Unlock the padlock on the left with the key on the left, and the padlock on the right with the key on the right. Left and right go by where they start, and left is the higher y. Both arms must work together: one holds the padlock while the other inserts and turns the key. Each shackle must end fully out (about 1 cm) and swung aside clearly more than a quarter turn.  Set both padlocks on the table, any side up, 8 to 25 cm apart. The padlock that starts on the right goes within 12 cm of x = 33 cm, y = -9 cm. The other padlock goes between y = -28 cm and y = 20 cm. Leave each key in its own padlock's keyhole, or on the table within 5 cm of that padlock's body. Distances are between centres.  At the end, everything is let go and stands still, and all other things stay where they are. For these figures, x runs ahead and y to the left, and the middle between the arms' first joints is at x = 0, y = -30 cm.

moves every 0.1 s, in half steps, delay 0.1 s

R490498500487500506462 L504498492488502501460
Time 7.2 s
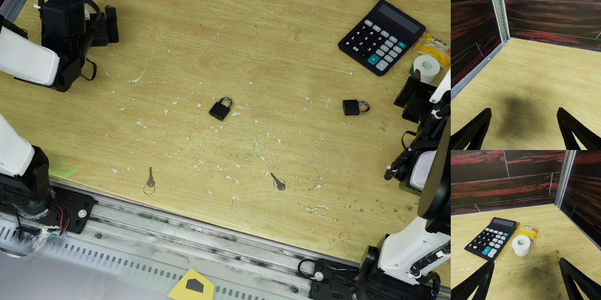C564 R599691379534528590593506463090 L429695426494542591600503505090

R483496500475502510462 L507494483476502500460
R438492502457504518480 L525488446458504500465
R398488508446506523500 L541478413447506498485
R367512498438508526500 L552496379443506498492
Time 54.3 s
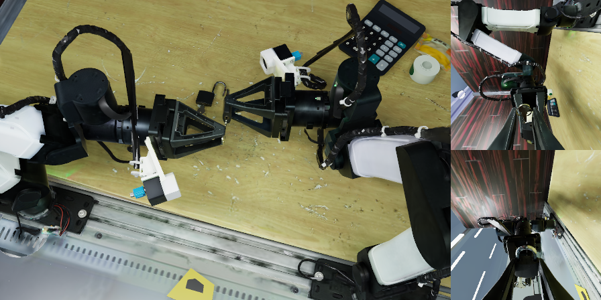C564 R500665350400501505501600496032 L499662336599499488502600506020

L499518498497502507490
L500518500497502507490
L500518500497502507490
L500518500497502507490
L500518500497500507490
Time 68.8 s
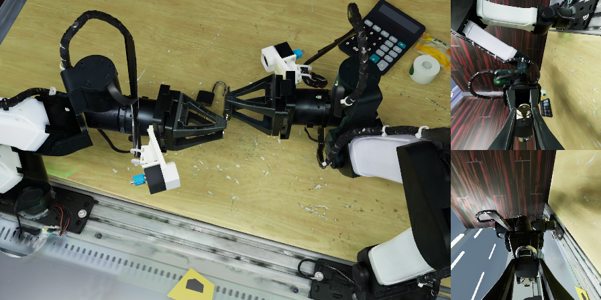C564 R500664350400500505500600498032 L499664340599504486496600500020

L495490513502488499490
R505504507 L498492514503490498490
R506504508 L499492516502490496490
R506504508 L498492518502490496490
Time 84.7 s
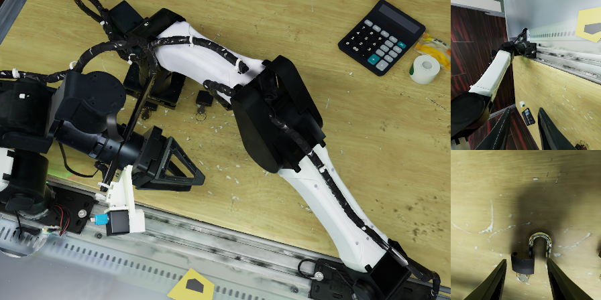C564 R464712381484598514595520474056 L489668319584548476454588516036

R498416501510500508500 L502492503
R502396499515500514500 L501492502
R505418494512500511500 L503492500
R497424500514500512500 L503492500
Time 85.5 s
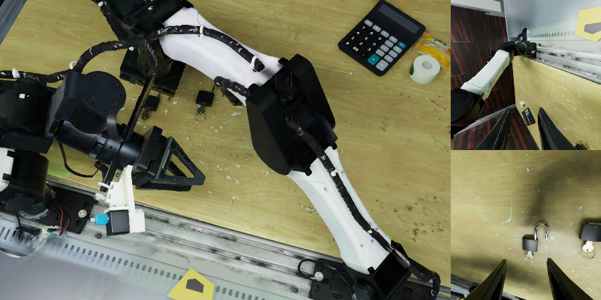C564 R464699382479596519594525475056 L489668319584548476455588516036

R496472501506500505500 L503492500
R496472501506500505500 L503492500
R496472501506500505500 L501492502
R496472501506500505500 L502492503
R496472501506500505500 L502492503
R496472501506500505500 L503492500
R497472500505500504500 L503492500
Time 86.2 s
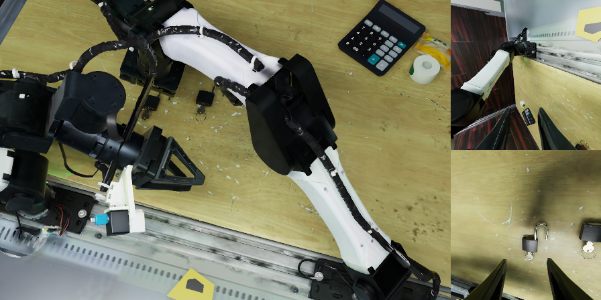C564 R464699382479596519594525476056 L489668319584548476455588516036

R496472501503500505500 L503492500
R496470501503500505500 L501492502
R496470501503500505500 L501492502
R494470499503500505500 L502492503
R496470501503500505500 L502492503
R496470501503500505500 L503492500
R496470501503500505500 L503492500
R494470499503500505500 L503492500
R494470499503500505500 L502492503
R496470501505500507500 L502492503
R496470501505500507500 L503492500
R496472501505500507500 L503492500
R496476501503500505500 L503492500
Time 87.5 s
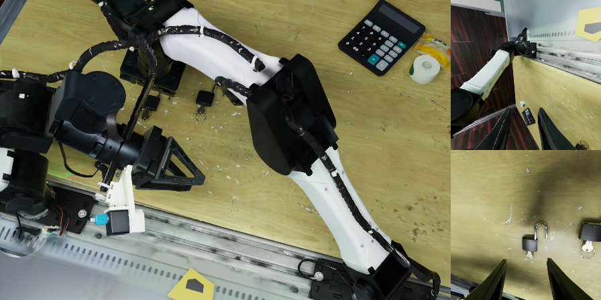C564 R464699382479596520594525475056 L489668319584548476455588516036

R494480499 L501492502
R494482499 L501492502
R496482501 L502492503
R496482501 L502492503
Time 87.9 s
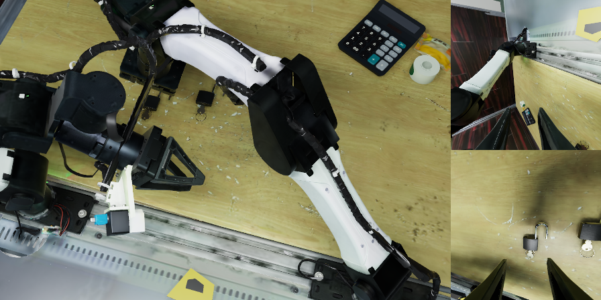C564 R464698382479596520593526475056 L489668319584548476455588516036

R494482499 L503492500
R496482501 L503492500
R496482501 L503492500
R494482499 L501492502
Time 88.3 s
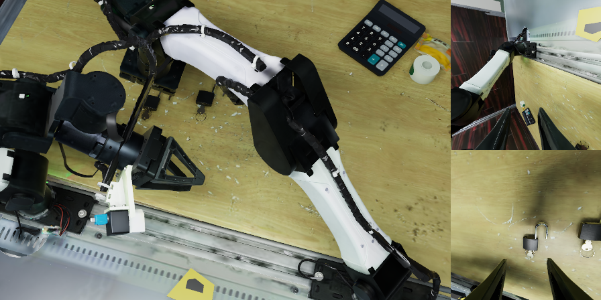C564 R464698382479596520593526475056 L489668319584548476455588516036

R494482499 L503492500
R496482501 L502492503
R496482501 L502492503
R496482501 L503492500
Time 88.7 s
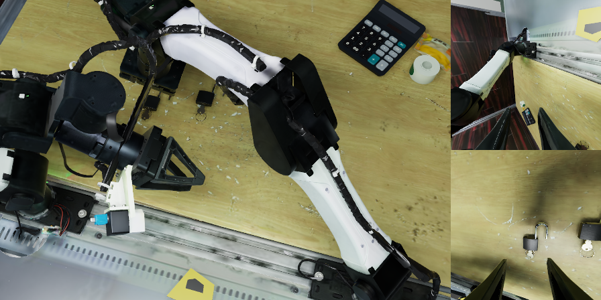C564 R464698382479596520593526475056 L489668319584548476455588516036

R496482501 L503492500
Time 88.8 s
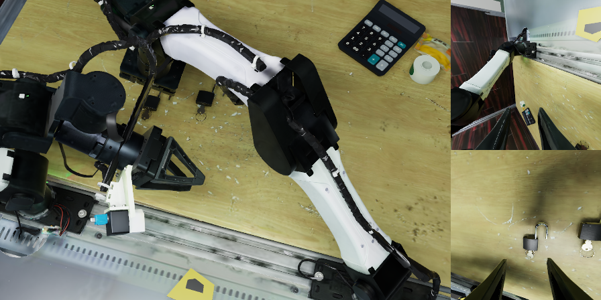C564 R464698382479596520593526475056 L489668319584548476455588516036

done
